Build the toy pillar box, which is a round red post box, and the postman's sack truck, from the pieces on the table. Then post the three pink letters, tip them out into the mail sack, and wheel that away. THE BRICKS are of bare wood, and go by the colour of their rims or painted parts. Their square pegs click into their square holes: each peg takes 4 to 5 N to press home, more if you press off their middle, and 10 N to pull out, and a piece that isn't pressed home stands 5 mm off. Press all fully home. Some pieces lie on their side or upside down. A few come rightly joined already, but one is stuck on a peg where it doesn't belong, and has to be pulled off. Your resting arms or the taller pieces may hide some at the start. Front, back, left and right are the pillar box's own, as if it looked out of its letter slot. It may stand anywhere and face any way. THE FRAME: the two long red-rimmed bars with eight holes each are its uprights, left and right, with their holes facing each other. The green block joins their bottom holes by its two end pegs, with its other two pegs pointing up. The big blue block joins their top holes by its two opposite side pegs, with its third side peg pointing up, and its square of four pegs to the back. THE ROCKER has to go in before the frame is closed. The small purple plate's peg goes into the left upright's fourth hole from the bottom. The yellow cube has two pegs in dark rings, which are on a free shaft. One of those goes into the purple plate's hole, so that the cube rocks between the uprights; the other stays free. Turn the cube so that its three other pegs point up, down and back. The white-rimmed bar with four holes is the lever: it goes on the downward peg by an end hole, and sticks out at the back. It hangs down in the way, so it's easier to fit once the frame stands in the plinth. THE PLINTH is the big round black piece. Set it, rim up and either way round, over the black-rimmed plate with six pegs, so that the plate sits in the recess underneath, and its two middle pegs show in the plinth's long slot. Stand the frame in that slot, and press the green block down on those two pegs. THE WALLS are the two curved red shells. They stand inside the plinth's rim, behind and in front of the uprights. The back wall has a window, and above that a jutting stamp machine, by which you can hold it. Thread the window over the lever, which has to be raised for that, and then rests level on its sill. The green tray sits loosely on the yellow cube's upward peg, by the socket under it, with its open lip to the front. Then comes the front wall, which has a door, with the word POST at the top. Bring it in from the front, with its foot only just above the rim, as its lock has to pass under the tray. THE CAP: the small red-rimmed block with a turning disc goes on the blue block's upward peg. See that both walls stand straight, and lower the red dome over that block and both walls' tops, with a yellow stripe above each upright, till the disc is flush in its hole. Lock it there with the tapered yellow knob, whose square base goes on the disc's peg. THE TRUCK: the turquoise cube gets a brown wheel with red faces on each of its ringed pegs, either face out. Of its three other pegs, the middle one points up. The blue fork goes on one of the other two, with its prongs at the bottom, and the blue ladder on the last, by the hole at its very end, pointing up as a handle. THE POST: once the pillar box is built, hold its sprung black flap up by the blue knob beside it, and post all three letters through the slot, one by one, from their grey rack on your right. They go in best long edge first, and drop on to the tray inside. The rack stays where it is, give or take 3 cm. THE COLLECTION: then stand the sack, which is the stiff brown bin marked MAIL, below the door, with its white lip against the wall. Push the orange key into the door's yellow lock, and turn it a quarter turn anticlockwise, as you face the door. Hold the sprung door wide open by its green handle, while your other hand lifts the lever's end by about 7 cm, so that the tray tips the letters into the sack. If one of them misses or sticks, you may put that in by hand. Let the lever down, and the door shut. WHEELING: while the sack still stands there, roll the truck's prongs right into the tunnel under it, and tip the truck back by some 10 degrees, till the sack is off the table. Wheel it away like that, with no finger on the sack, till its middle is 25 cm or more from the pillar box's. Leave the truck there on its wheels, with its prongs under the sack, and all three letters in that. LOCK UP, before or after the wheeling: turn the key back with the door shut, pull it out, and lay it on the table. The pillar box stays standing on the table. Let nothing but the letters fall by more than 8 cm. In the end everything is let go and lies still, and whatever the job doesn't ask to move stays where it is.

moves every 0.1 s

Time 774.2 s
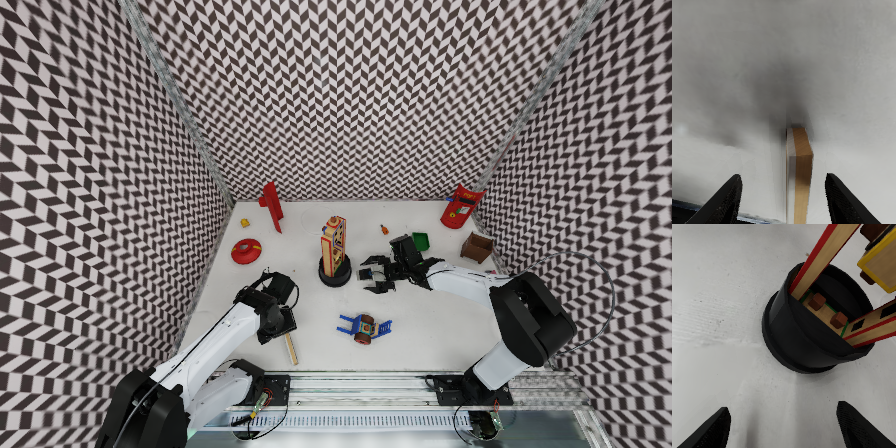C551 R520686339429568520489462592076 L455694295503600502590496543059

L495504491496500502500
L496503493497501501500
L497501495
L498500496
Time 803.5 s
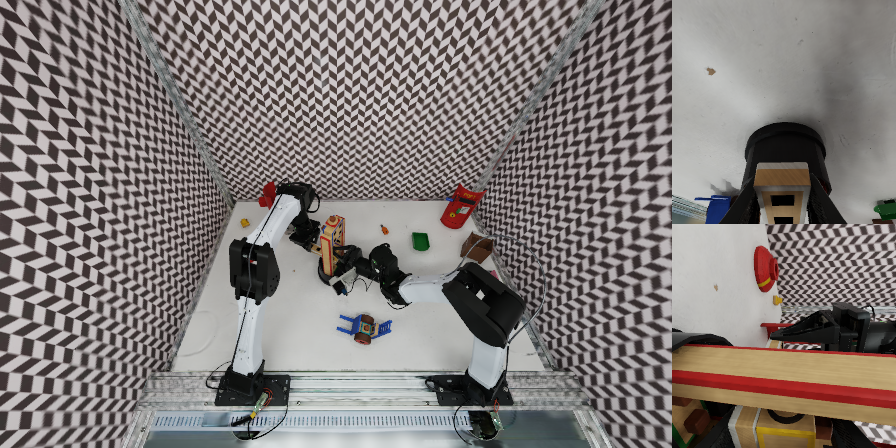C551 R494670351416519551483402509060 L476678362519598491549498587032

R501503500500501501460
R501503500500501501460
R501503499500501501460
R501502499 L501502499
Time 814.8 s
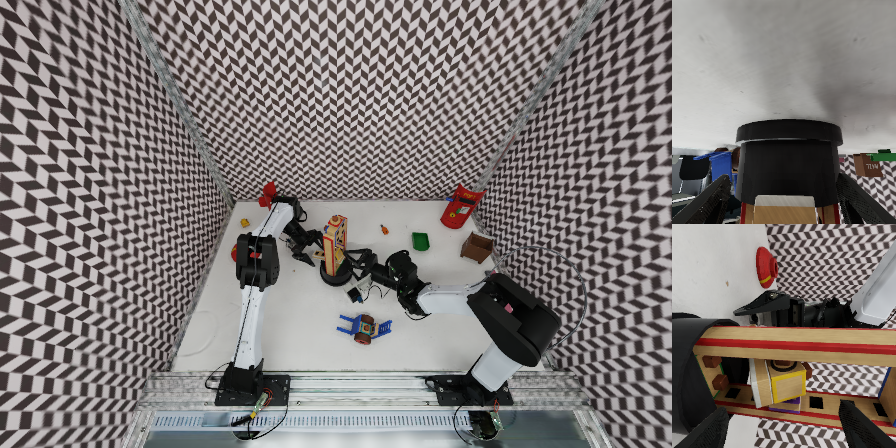C551 R505667344417518552484402509079 L482689358560572466549501587076

L498494501
L498494501
L498494501
L499494501
L499497501502500502500
L498501501
L497500502503500504500
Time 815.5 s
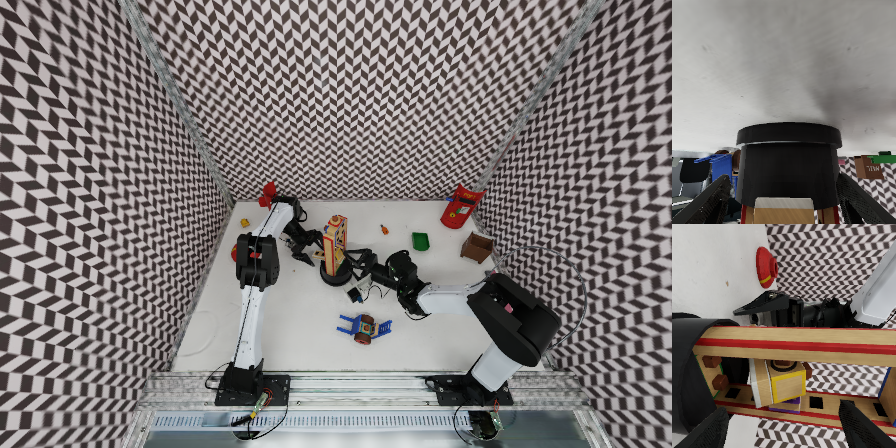C551 R505667344417518552484402509079 L482690358559573466549501587076

L496499502503499505500
L495497503504499507500
L494495503505499508500
L494492504507500510500
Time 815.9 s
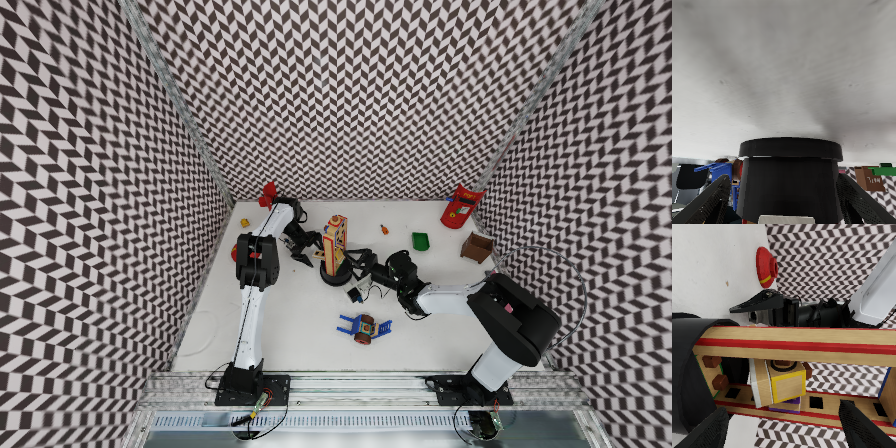C551 R505667344417518552484402509079 L480692359555577468548503588076

L494490505509500511500
L494489505511500512500
L493490506512499512500
L491488509516498510500
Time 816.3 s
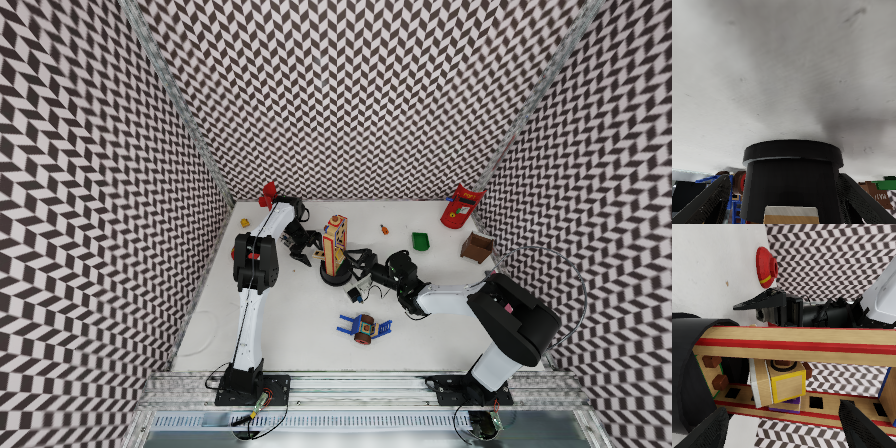C551 R505667344417518552484402509079 L479692359547584472549502587076

L491485512521497508500
L489481515527496507500
L489478520532495506500
L488475526537494506500
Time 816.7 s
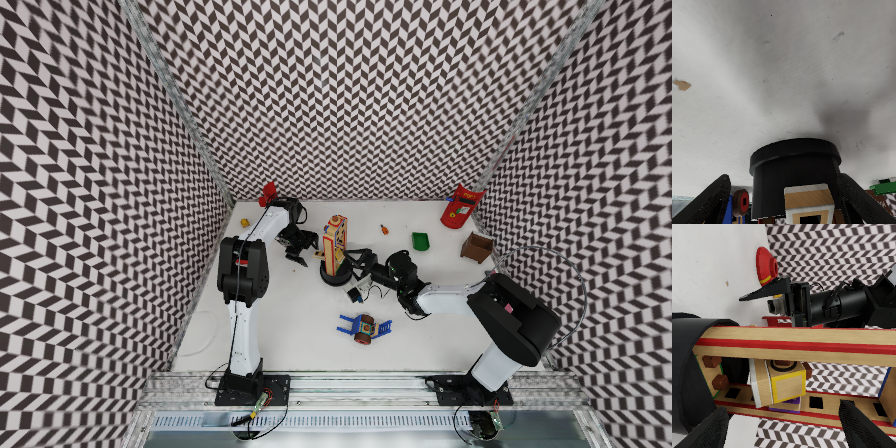C551 R505667344417518552484402509079 L475689358541590488547491588076

L486474531541493506500
L475470540541490501500
L464465548540487495500
L450459555538485488500
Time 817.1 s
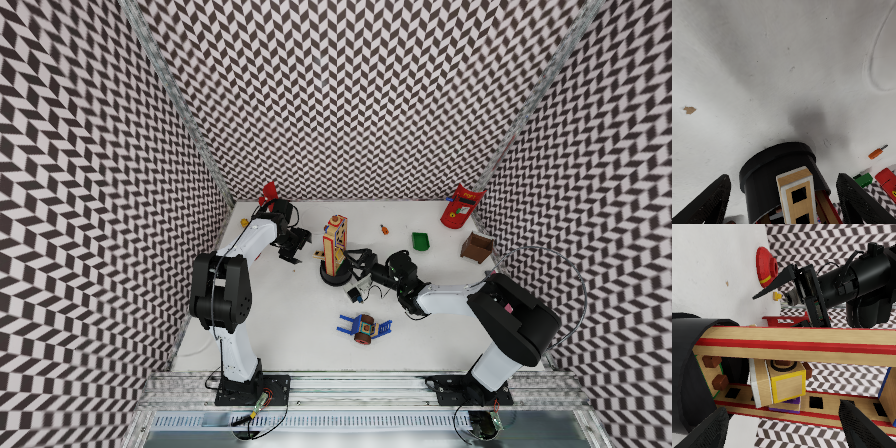C551 R505667344417518552484402509079 L467682363539589523539461584076

L437454555535484483500
L436449546534487482493
L439444537535491482493
L441441525535494485492
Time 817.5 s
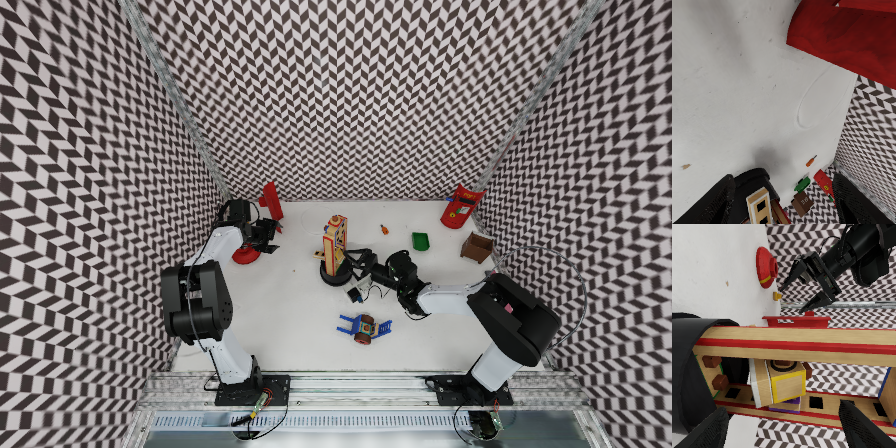C551 R505667344417518552484402509079 L443673373544573553514437576069

L441437518537496488495
L444447527540497492500
L449458538543498495500
L461475547544500497500
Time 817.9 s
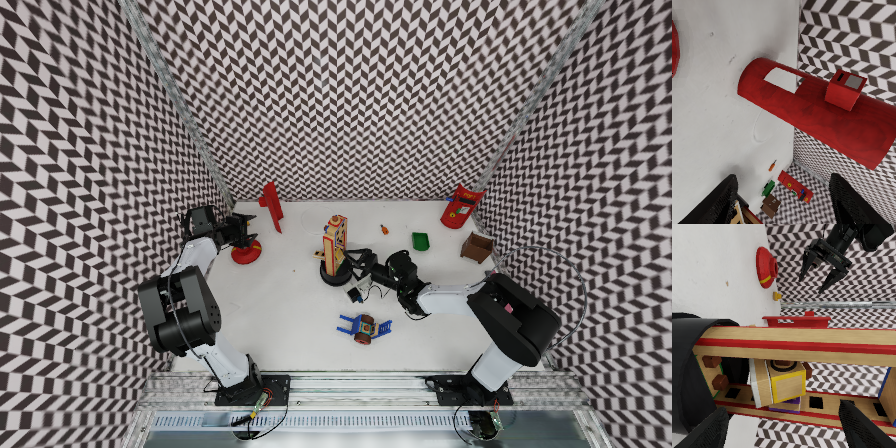C551 R505667344417518552484402509079 L425664378544552573501418557066

L469489551543501498500
L477496542539502500500
L481490531538502501500
L486478517537502503500
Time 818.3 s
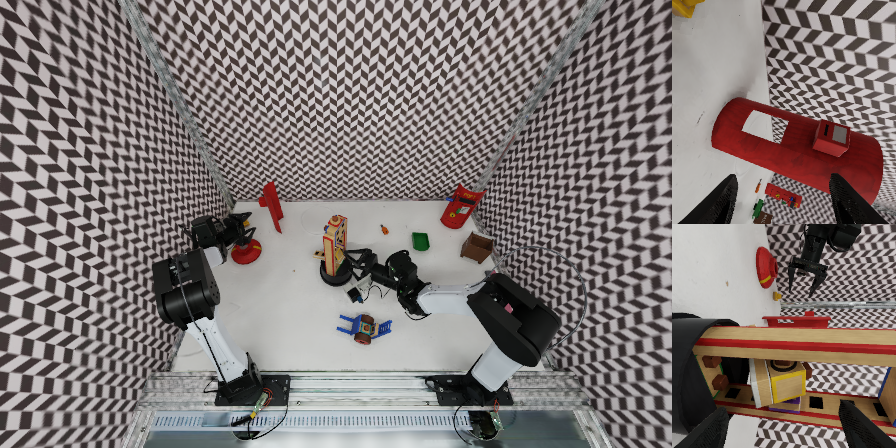C551 R505667344417518552484402509079 L416672391545525586495405530065

L489473508536502504500
L498469500530503505500
L505465495525503505500
L509467500519503505500
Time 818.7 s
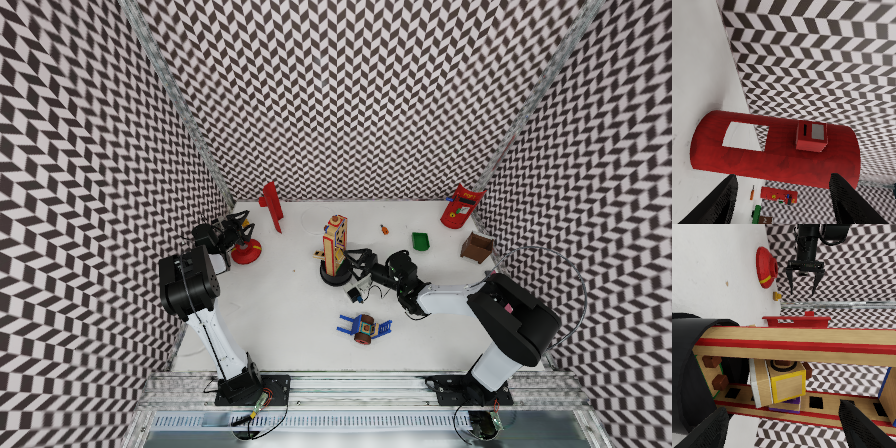C551 R505667344417518552484402509079 L415669392545508589495401511065

L510472508515502505500
L510477513512501504500
L510481516510501504500
L508484516509500503500
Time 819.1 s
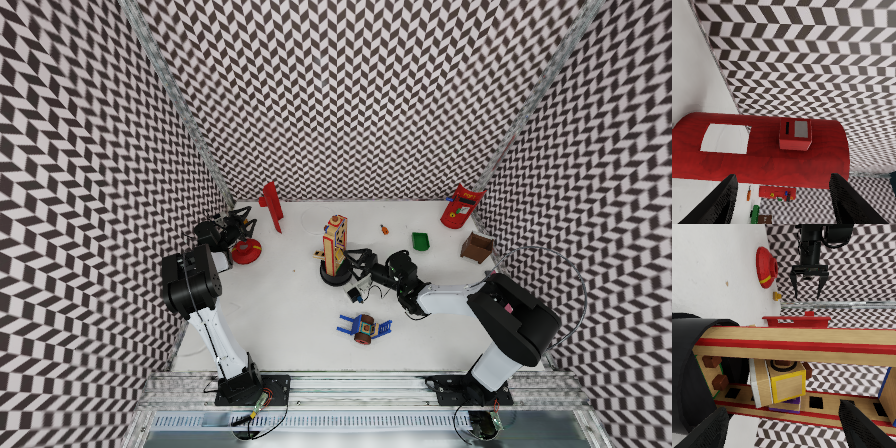C551 R505667344417518552484402509079 L418666394547503588497400506065

L505488514508499503500
L503489513507498503500
L503489512507499503500
L503489511507499503500
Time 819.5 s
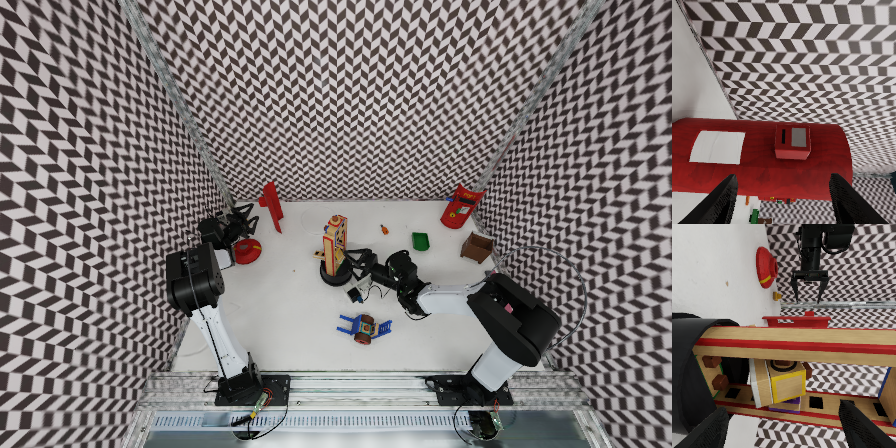C551 R505667344417518552484402509079 L420665397547502588497400504065

L502490510506499502500
L502492509505499502500
L502492509505499502500
L502492507505499502500
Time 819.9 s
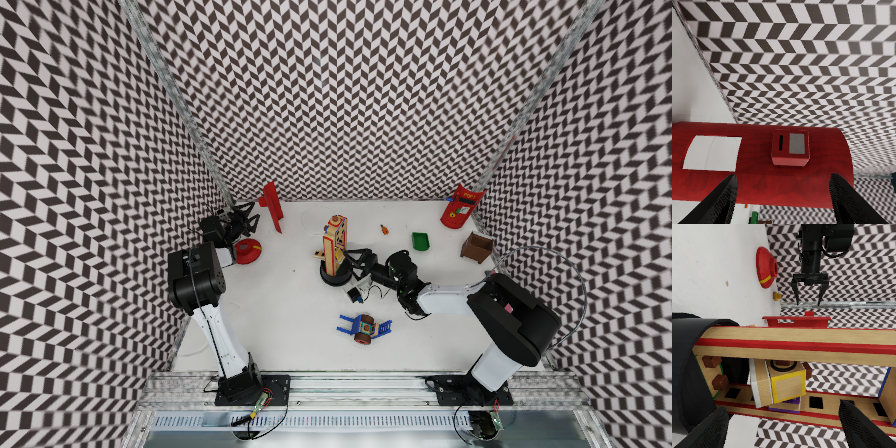C551 R505667344417518552484402509079 L420665399547502588497400504065

L501492506505499502500
L500492505505499502500
L500492504506499502500
L500491504506500503500
